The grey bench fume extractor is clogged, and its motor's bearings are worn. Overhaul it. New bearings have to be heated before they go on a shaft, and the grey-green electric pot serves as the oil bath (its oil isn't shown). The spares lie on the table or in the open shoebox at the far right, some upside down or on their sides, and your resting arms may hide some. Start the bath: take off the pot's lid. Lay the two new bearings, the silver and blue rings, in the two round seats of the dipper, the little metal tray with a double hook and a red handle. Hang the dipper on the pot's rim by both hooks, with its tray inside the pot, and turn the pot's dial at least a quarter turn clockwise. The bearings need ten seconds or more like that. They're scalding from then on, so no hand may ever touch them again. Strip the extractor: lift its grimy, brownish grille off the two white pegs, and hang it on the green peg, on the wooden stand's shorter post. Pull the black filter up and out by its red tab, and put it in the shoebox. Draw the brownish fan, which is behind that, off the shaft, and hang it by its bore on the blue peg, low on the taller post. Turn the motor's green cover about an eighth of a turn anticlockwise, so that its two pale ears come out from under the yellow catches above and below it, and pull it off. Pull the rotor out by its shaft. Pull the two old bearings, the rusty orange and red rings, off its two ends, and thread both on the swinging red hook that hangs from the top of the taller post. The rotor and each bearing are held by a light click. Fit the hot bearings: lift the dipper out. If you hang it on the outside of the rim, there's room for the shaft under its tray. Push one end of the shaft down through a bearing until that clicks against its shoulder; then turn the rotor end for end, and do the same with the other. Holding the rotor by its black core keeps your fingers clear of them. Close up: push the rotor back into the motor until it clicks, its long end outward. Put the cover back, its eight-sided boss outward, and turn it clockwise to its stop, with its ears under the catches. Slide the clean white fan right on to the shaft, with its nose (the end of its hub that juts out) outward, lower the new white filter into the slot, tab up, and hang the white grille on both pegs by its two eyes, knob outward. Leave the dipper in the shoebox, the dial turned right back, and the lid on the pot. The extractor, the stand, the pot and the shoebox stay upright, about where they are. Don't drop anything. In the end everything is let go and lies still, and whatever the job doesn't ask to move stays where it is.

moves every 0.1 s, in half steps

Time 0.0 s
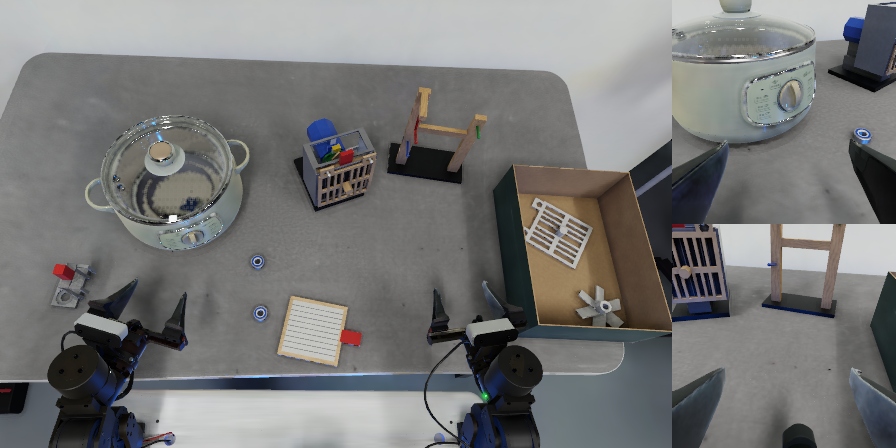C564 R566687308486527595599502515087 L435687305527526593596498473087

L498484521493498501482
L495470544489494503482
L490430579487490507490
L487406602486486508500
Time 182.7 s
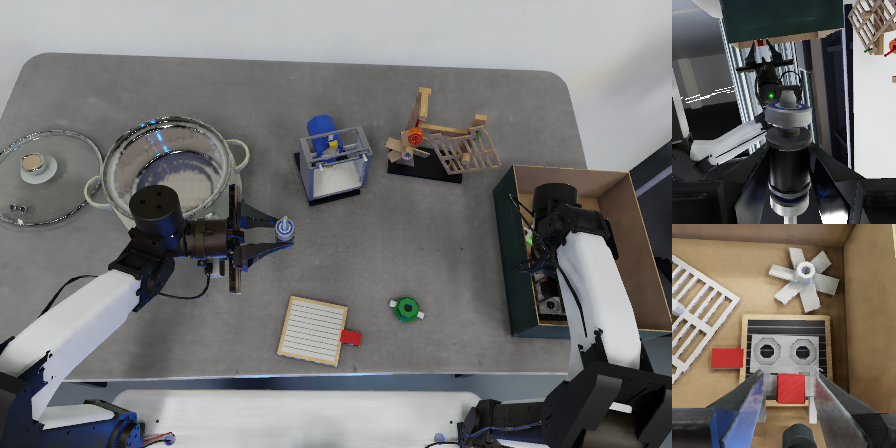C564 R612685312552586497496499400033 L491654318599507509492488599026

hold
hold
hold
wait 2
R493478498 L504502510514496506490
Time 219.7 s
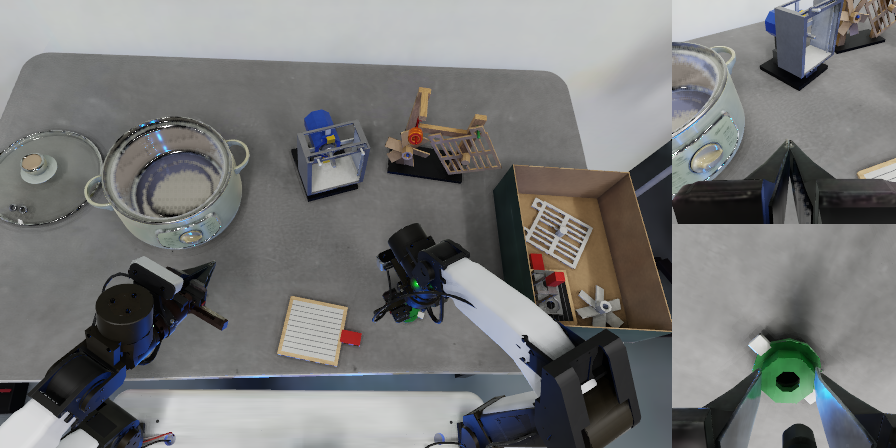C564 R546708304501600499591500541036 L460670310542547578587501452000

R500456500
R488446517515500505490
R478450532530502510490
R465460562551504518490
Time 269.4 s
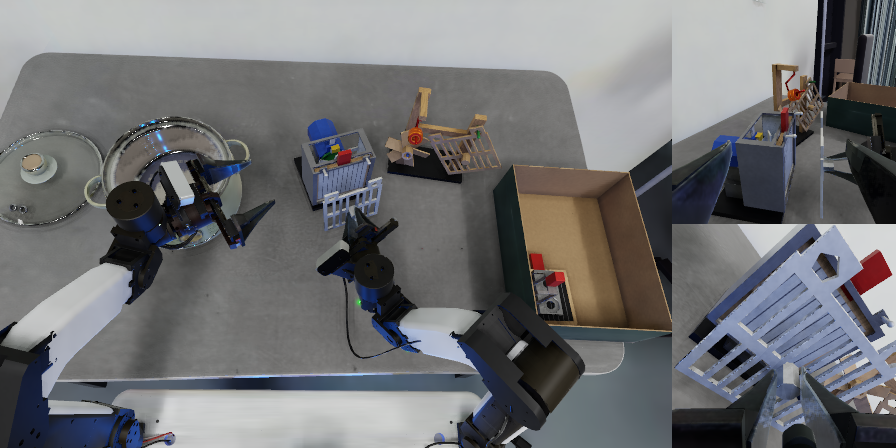C564 R518687346484520597562426526016 L478655341586505551551500414083

R488476537508504509490
R491484531506502506490
R494488517504500504490
R498490507504500504490
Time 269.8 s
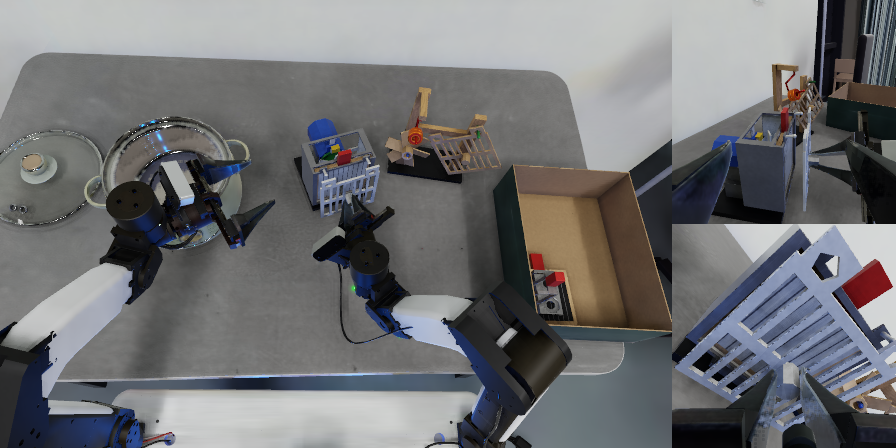C564 R517686351484519597564427524016 L478655341586505551551500414083

R501490501504502504490
R501488501504502504490
R501486501506502506490
R501486501506502506490
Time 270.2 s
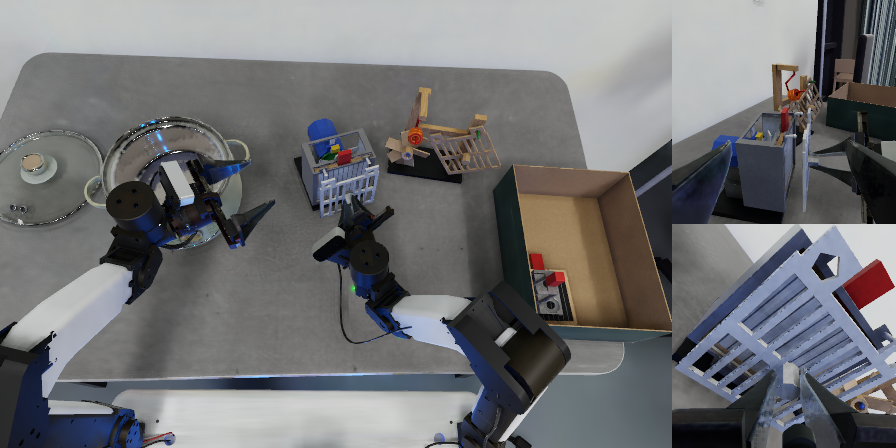C564 R516686351484518597564427524016 L478655341586505551551500414083

R501488501504502504490
R500494500
R501496499
hold
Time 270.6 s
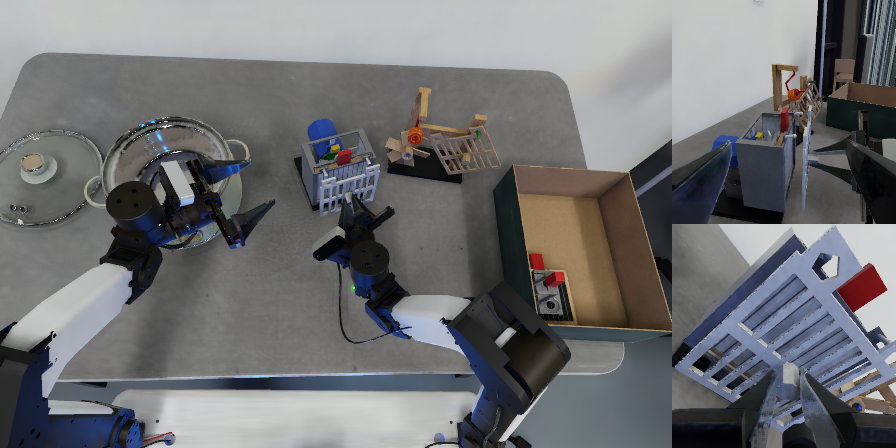C564 R516685351484517597565427523016 L478655341586505551551500414083

hold
hold
R497496506499500501490
R496494510497500503490
R494496511
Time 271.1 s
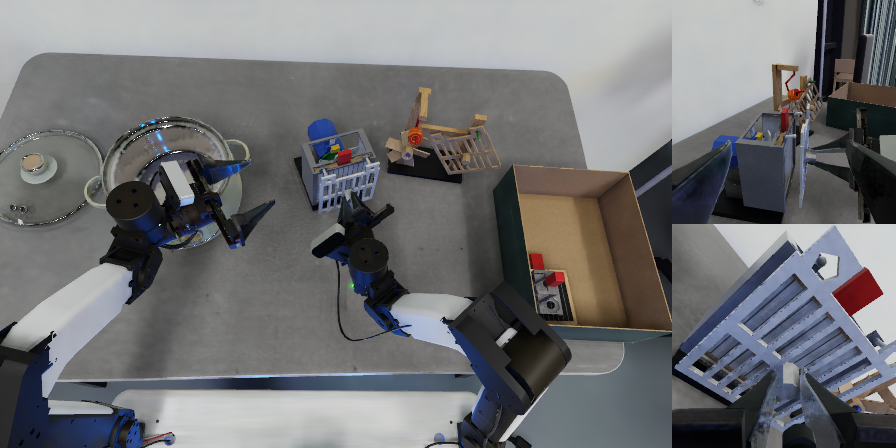C564 R516684352485517597566428523016 L478655341586505551551500414083

R496500513
R494504514
R494506514
R493510513
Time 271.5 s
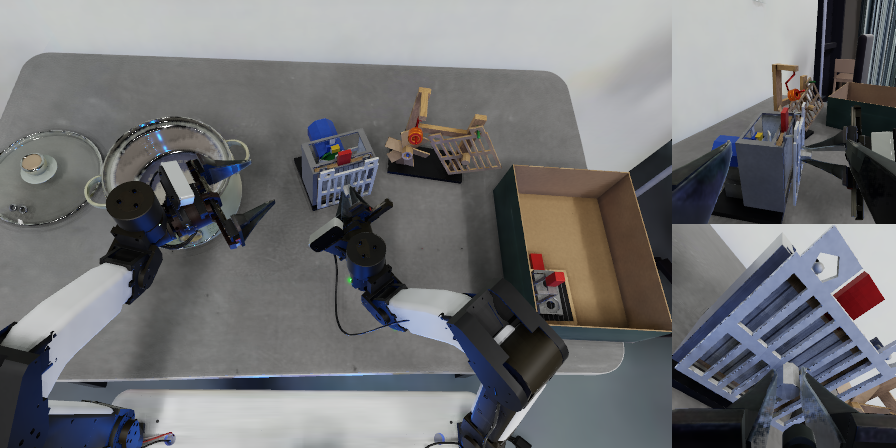C564 R515684355485517597566429522016 L478655341586505551551500414083

R493506515
R494508511
R496510510
R496510507
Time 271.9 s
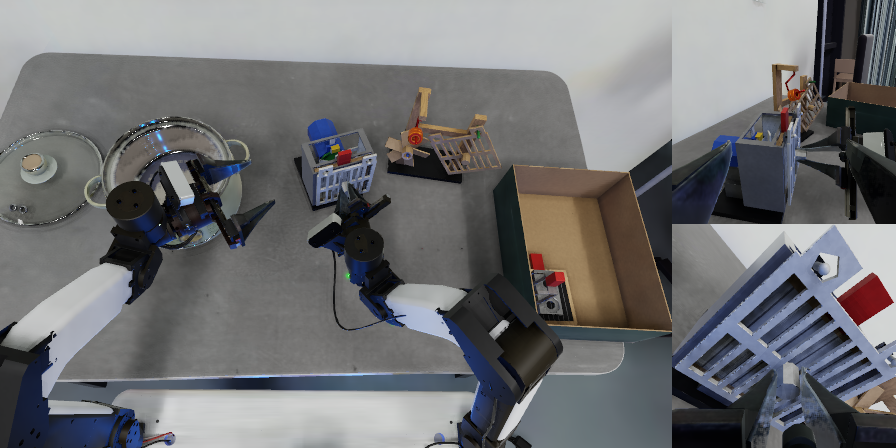C564 R515684357486517597566429522016 L478655341586505551551500414083

R497508506
R497506503
R497504503
R497504503
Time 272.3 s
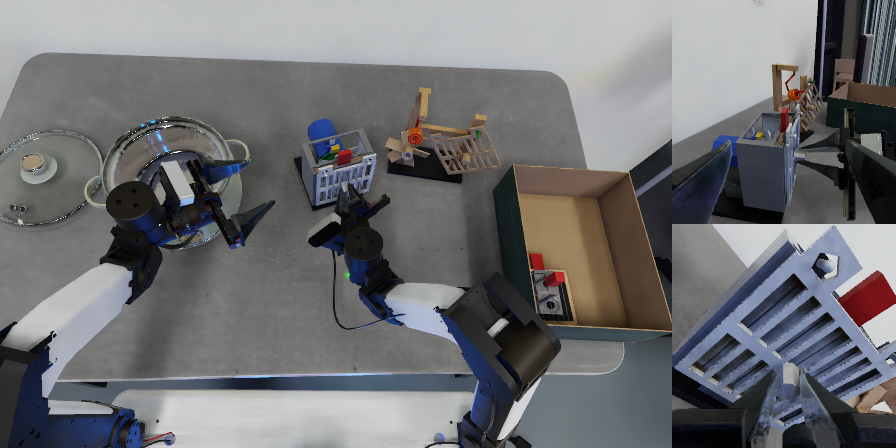C564 R515685357485517597566429523016 L478655341586505551551500414083

R497504503
hold
hold
hold
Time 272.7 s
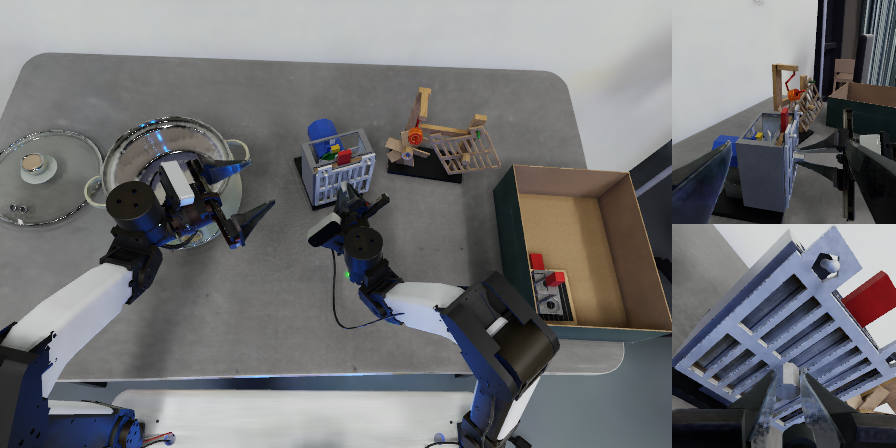C564 R514685357485518597566429523016 L478655341586505551551500414083

R500500500500500500517
R500500500500500500517
R500500500500500500514
hold
